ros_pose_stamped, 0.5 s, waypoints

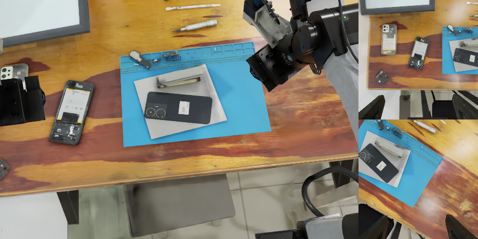R 335 -177 230, 37 17 -91, 53 -85 6, 78. L 278 278 300, 47 1 -88, 1 -100 0, 92. Camera -1 -3 845, 36 2 -93, -10 -99 -6
right_pose: {position: {x: 0.3347, y: -0.1769, z: 0.2295}, orientation: {x: -0.938, y: -0.276, z: -0.207, w: 0.031}}
right_gripper: {position: 0.0776}
left_pose: {position: {x: 0.2782, y: 0.2781, z: 0.3002}, orientation: {x: -0.971, y: -0.002, z: -0.240, w: 0.003}}
left_gripper: {position: 0.0922}

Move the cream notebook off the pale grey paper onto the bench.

right_pose: {position: {x: 0.4005, y: -0.0576, z: 0.1305}, orientation: {x: -0.787, y: -0.598, z: -0.128, w: 0.077}}
right_gripper: {position: 0.0612}
